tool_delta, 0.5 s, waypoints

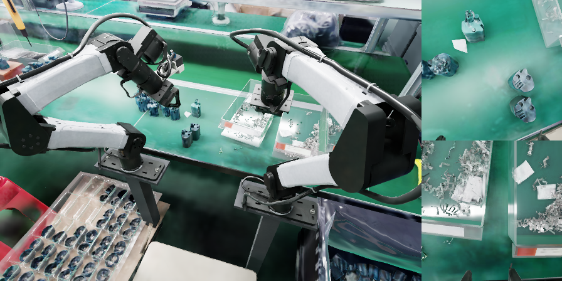R 170 439 553, 16 90 41, 94 -1 -34, 25. L -129 446 628, 36 84 40, 75 -1 -66, 64. Camera 616, 0 71 71, 100 0 0

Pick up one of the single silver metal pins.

R417431560493506515499 L457548531496506508499
